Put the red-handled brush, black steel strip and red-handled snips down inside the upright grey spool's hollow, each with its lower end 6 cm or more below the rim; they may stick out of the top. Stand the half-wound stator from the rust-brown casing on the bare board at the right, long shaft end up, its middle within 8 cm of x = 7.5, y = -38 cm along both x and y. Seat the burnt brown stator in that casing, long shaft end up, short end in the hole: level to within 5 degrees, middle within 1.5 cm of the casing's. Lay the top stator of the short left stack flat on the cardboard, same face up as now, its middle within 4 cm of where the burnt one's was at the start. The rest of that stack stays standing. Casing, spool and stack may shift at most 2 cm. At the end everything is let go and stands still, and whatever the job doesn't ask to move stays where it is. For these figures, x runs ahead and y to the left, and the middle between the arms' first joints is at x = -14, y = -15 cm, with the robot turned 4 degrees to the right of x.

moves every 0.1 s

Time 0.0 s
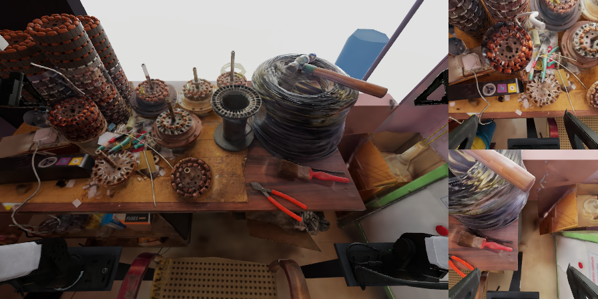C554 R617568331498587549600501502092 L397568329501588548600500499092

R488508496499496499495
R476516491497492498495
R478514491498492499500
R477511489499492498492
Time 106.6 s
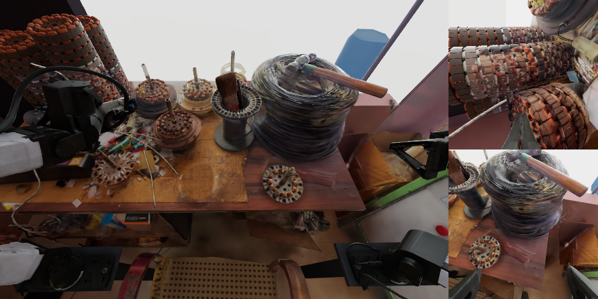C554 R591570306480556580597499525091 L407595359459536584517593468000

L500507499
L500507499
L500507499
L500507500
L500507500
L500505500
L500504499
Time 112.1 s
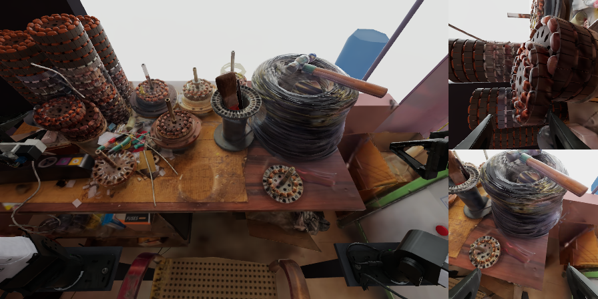C554 R591570306480556580597499525091 L372598344536513592501599486059

L506492513502507502500
L505492513503507503500
L504492511503506502500
L503491508503505503500
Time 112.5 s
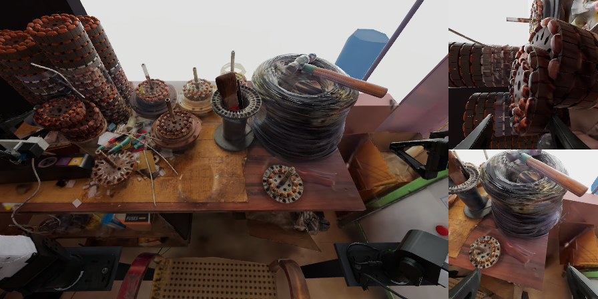C554 R591570306480556580597499525091 L373598347540513591500599485059

L503490506503504503500
L503490505503504503500
L503491505502504502500
L503491505502503502500
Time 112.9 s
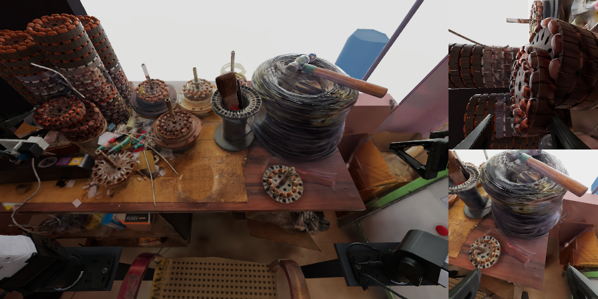C554 R591570306480556580597499525091 L373598347540513591499599486059

L502491505502503502500
L502491505502503502500
L502491505502503502500
L502491505503503502500
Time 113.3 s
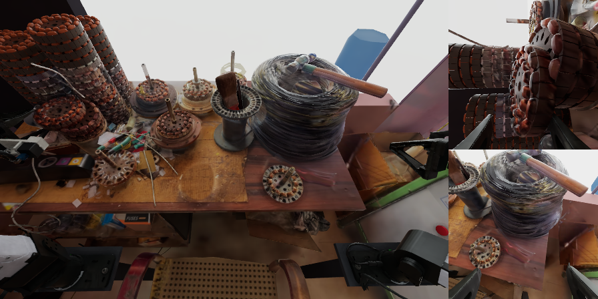C554 R591570306480556580597499525091 L373598347540514590499599485059

L502491504503503502500
L502491504502503502500
L503492504502503501500
L502492504502503501500
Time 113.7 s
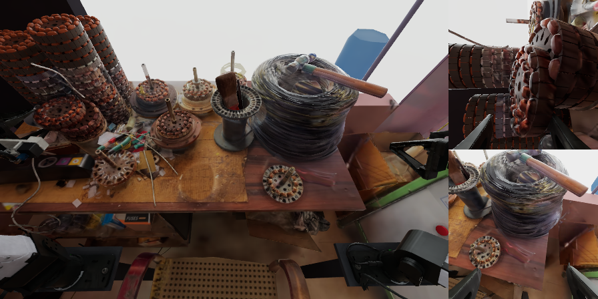C554 R591570306480556580597499525091 L373598347541514590499599485059

L502491504503503502500
L502491504502503502500
L502492504502503501500
L502491504503503502460
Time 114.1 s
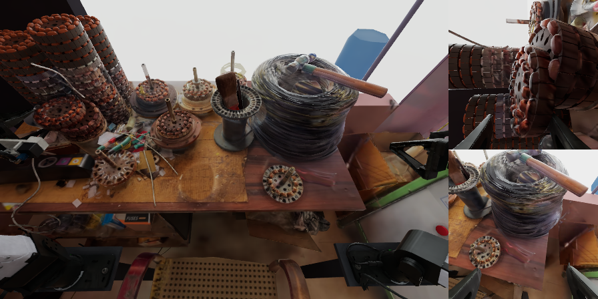C554 R591570306480556580597499525091 L373598347541514590499599485048

L502491505503503502460
L502492504502502501463
L502495504501502500475
L502495504501502500475
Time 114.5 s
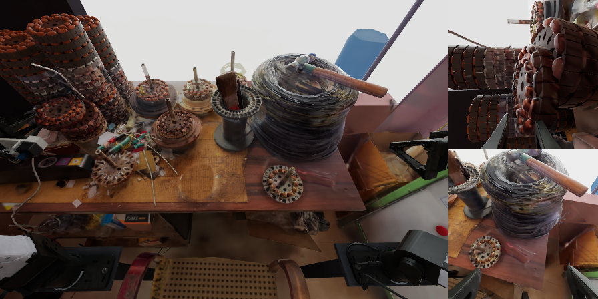C554 R591570306480556580597499525091 L373597347541513590498599487025

L502495504501502500475
L505484503504504502490
L507473502507507504490
L510463501510509507490
L513452500513512509490
L514436499512511509490
L515421497512511508490
L514426497513510510490
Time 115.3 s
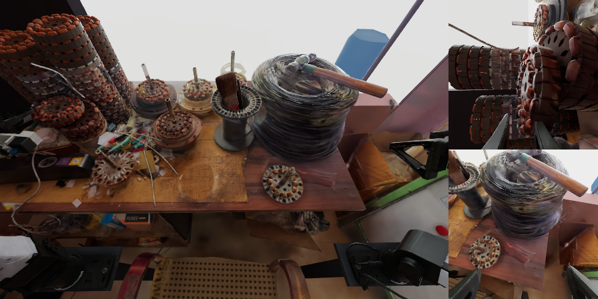C554 R591570306480556580597499525091 L373593347543514589501599485024

L513434486514502511490
L513440475514495512490
L520442462514491511490
L523447455514490509490
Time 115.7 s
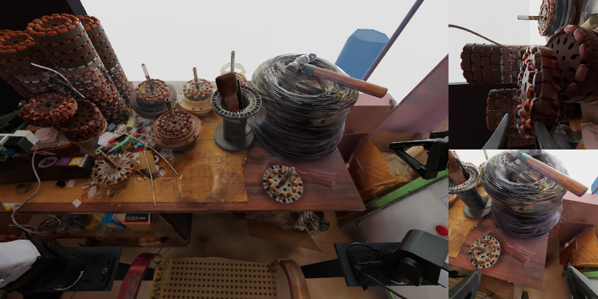C554 R591570306480556580597499525091 L376587340531513594499599487024

L520452462513491508490
L527456469511495508490
L533460474509499508490
L538464475509501509490
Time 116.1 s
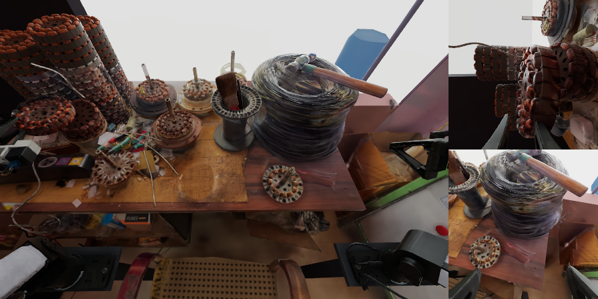C554 R591570306480556580597499525091 L383585330522512597502599488024

L543464478510504511490
L546465481511506511490
L550466483511509511490
L537465488511508510490
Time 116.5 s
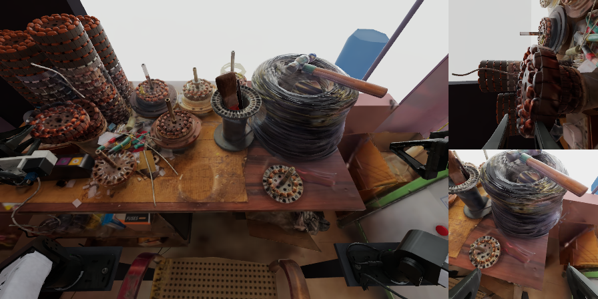C554 R591570306480556580597499525091 L395585325525512596500599487024

L536465487511507509490
L539465486511506509490
L545467483512505508490
L548463482515506507490
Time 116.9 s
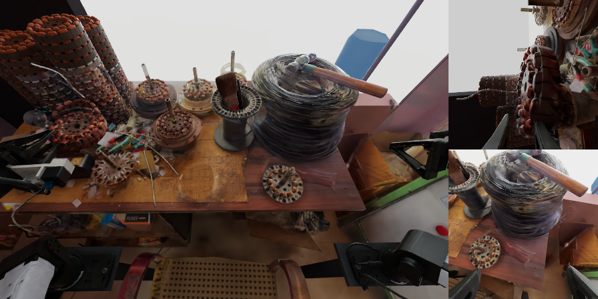C554 R591570306480556580597499525091 L408587321530514594498599486024

L546459482516504505490
L538457483517501503490
L534456485516497498490
L529455487516493493490
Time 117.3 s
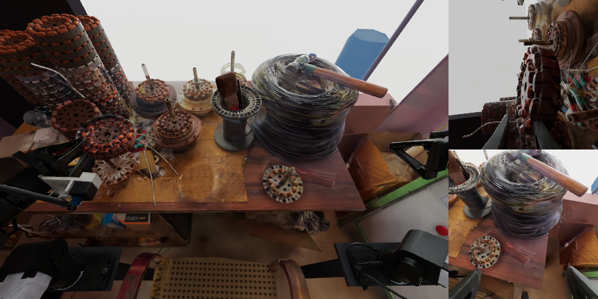C554 R591570306480556580597499525091 L427589317543516589493599486024

L516453490516490490490
L507454495514485488490
L503454500512481485490
L503453503511481483490
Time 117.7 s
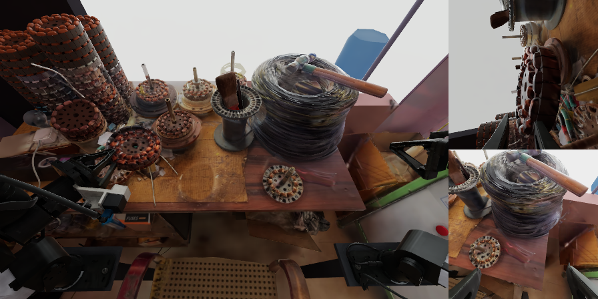C554 R591570306480556580597499525091 L440593314546520586489598483024

L506454503510483482490
L509455504509484481490
L511457505508484481490
L503455505508485481490
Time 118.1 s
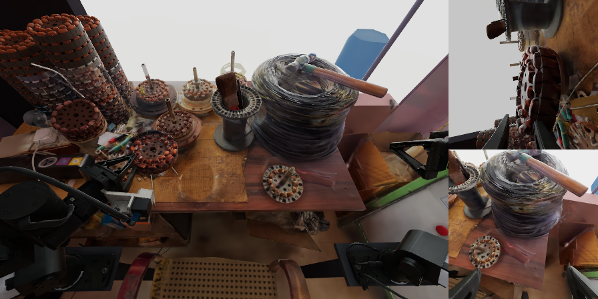C554 R591570306480556580597499525091 L451596313544521588488598482024

L505460505506487482490
L511463506506489481490
L519466506505490481490
L513463504506492481490
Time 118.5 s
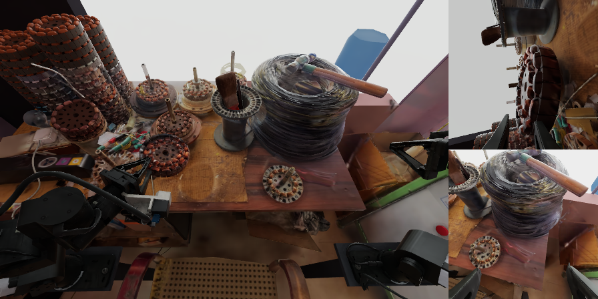C554 R591570306480556580597499525091 L460601312541524588487597480024

L513469505505493483490
L515471507505493482490
L519475508504494482490
L521483507503496484490
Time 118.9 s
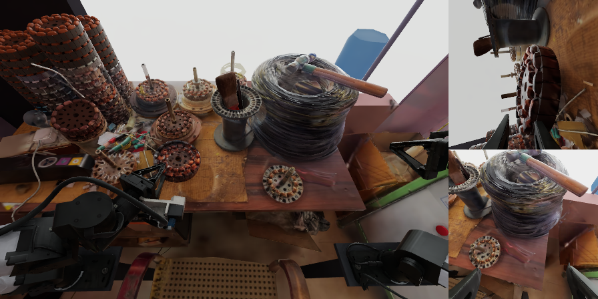C554 R591570306480556580597499525091 L466607312543526587486597478024

L522488507503497484490
L521487507503498484490
L519491506502499487490
L517495505502499488490
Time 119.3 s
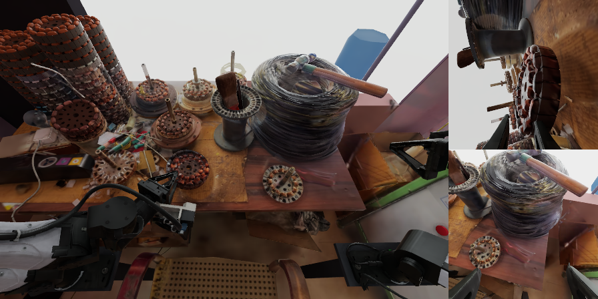C554 R591570306480556580597499525091 L472618312545531584483595474024

L517498505502499489490
L513487506503498488490
L510486506503497488490
L509483507504496487490
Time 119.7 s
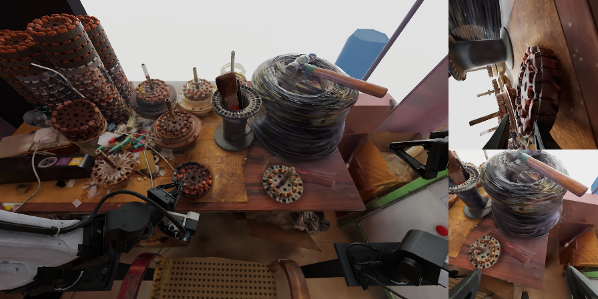C554 R591570306480556580597499525091 L473629310547538580476593471024

L510484508505495487490
L508484508505495488490
L505488506504496491490
L503491505503496493490
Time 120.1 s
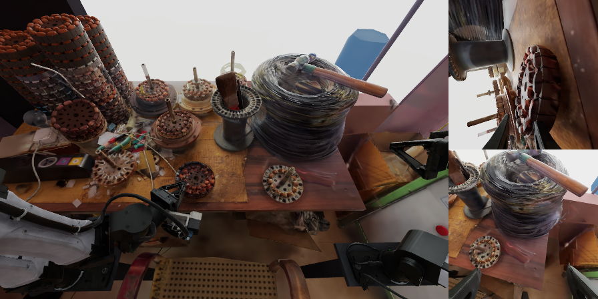C554 R591570306480556580597499525091 L475630311548534580480594472024

L502493504502497494490
L501495503502497495490
L501497503501498496490
L500500502501498497490
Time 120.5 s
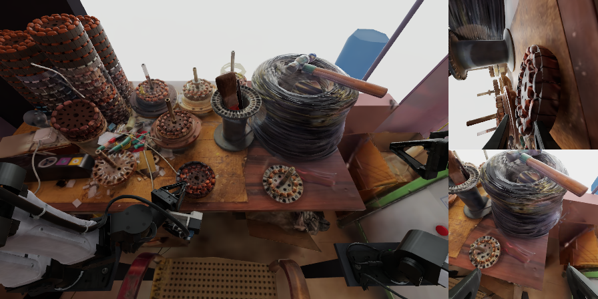C554 R591570306480556580597499525091 L475631311549533581482594473024

L500502501500498498490
L500503500500499499490
L500502500
L499502500
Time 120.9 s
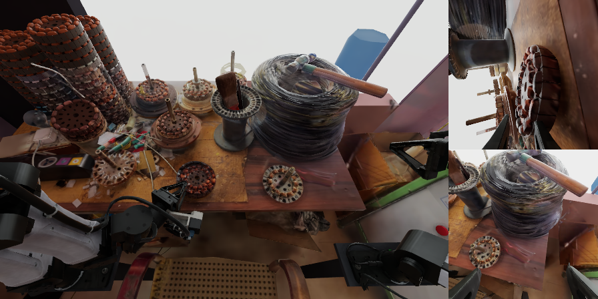C554 R591570306480556580597499525091 L475631311549532581483595473024

L499502500
L499502500
hold
hold
hold
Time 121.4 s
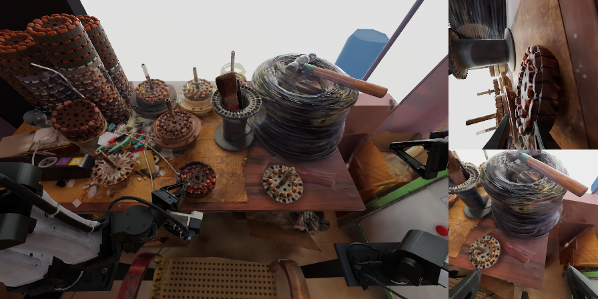C554 R591570306480556580597499525091 L475631311549532581484595473024

hold
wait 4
L499501500500499501514
L499501500500499501513
L499500501500499500511
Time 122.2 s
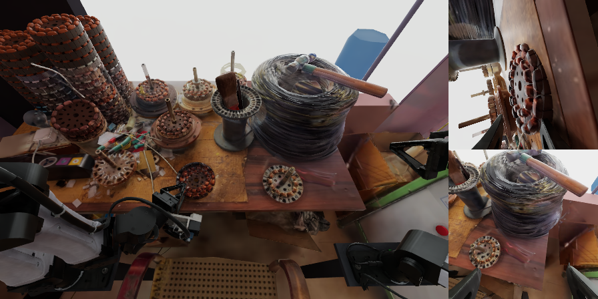C554 R591570306480557580597499525091 L473636311546537580478593470037

L504486503503499494500
L506483503503499493500
L505483503503499493500
L507485505499499496505
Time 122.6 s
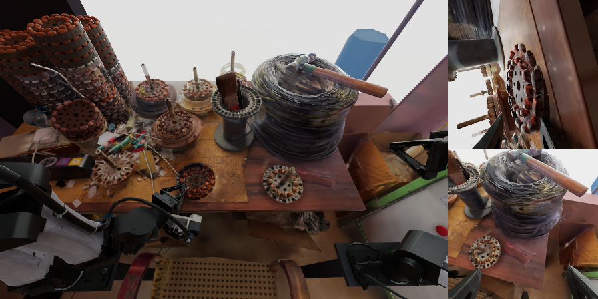C554 R591570306480557580597499525091 L473636310546538580476592469037

L508488506494499499505
L510487504489499500510
L509491502485500501508
L504492495484500501506
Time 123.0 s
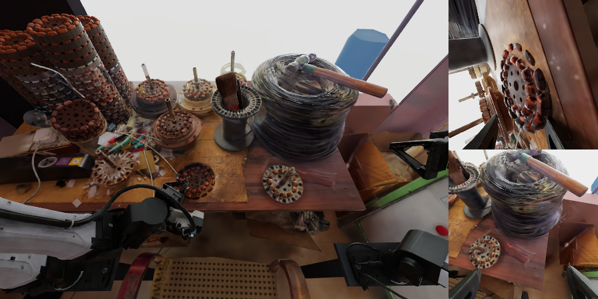C554 R591570306480557580597499525091 L473636311539552576469585458048

L500493488484501500500
L498479483487501498505
L499466480490501496500
L499450483492499491507
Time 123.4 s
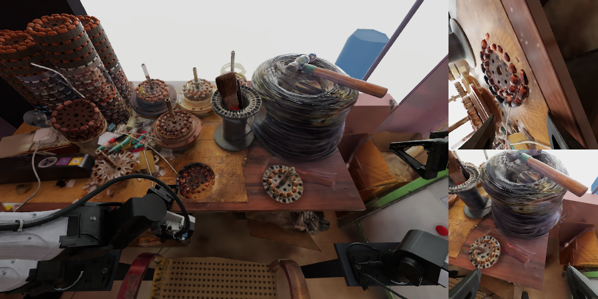C554 R591570306480557580597499525091 L466634305530568567459573444054

L502434488495496484505
L496432493494491480508
L488437496492487478506
L483444498490484477509
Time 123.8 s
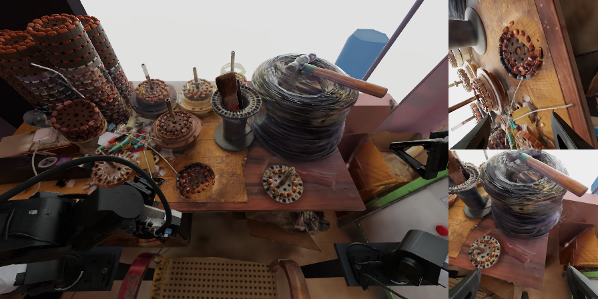C554 R591570306480557580597499525091 L460618301530571564471571436065

L480447499489483477507
L478448500488482477509
L478449499488483477507
L478449498488483477509
